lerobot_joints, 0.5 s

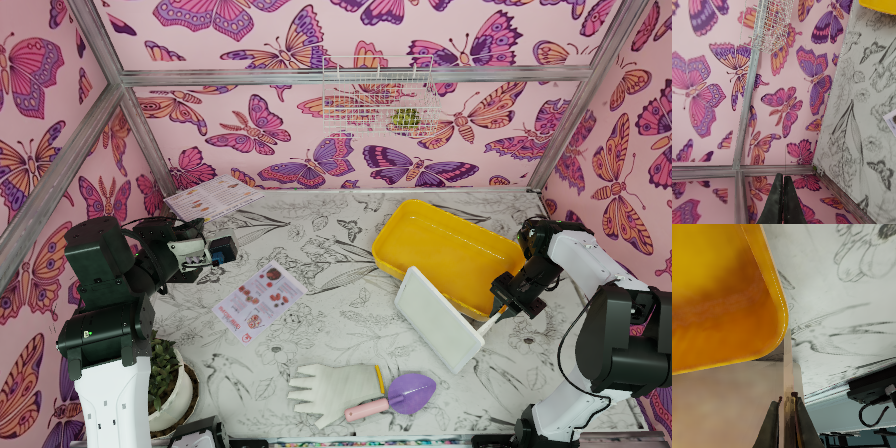R joints -7 98 72 -78 -17 43, 250 -288 110, -21 32 -92, -80 -60 -3, 8. L joints 15 53 73 -41 31 83, 287 291 407, 90 -30 -31, -38 -21 -90, 0. Camera -113 71 911, 62 -1 -79, -2 -100 0
{"right_j1.pos": -7.1, "right_j2.pos": 98.0, "right_j3.pos": 71.7, "right_j4.pos": -78.0, "right_j5.pos": -16.7, "right_j6.pos": 43.1, "right_grip.pos": 9, "left_j1.pos": 14.7, "left_j2.pos": 52.7, "left_j3.pos": 72.9, "left_j4.pos": -41.3, "left_j5.pos": 31.2, "left_j6.pos": 83.4, "left_grip.pos": 0}

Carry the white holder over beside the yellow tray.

{"right_j1.pos": -6.9, "right_j2.pos": 98.6, "right_j3.pos": 70.1, "right_j4.pos": -78.8, "right_j5.pos": -16.5, "right_j6.pos": 41.9, "right_grip.pos": 44, "left_j1.pos": 14.7, "left_j2.pos": 52.7, "left_j3.pos": 72.9, "left_j4.pos": -41.3, "left_j5.pos": 31.2, "left_j6.pos": 83.4, "left_grip.pos": 0}
